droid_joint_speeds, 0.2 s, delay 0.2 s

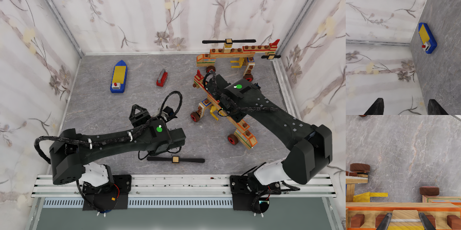R joints 36 85 72 -73 30 86, 266 -230 170, 33 -39 -86, -79 -61 -2, 31. L joints -70 87 65 -84 -74 -25, 229 159 230, 87 43 -25, -17 -22 -96, 49. Camera -127 9 879, 47 2 -88, 1 -100 -2

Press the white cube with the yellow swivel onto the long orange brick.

[0.00, 0.00, 0.00, 0.00, 0.00, 0.00, 1.00, 0.00, 0.00, 0.00, 0.00, 0.00, 0.00, 0.49]
